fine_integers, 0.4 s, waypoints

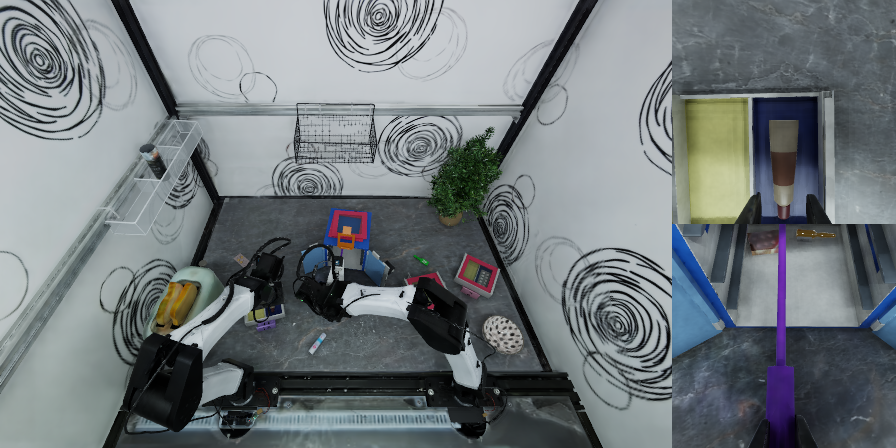R 300 45 63, 73 -10 -67, -15 -99 -1, 16. L 254 262 63, 32 10 -94, 26 -97 -1, 25. Camera -126 52 888, 64 0 -77, 0 -100 1
30018,4534,6332,28252,-2153,12481,1563,25378,26175,6329,-30183,-3962,-5209,2492

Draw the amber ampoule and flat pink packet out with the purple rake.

31408,5081,5802,28404,-2056,12220,0,25363,26180,6322,-30183,-3961,-5207,2450
